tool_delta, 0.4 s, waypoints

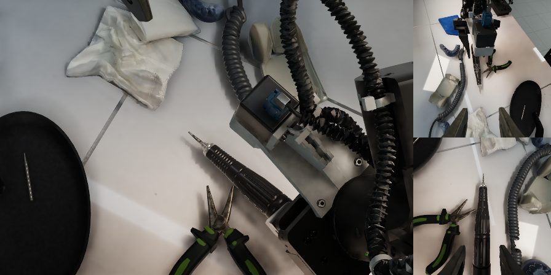R 73 708 234, -41 84 36, 67 0 74, 40. L -27 595 353, 40 65 -65, -77 -14 -62, 36. Camera 753, 1 93 38, 100 -1 0

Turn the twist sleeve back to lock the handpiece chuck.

R527499452500498501501 L500500500500500500499
